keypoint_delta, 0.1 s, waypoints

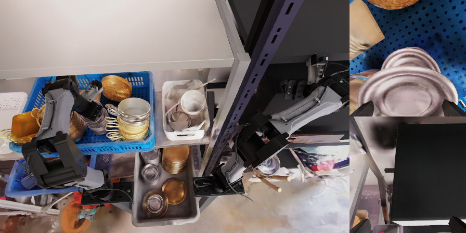R 438 534 475, -4 54 84, 100 -1 6, 92. L -358 686 458, -2 94 33, 89 17 -42, 81. Camera 1307, 0 85 53, 100 0 0

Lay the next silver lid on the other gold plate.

R500500500500500500500500500 L497487481521491525502484532
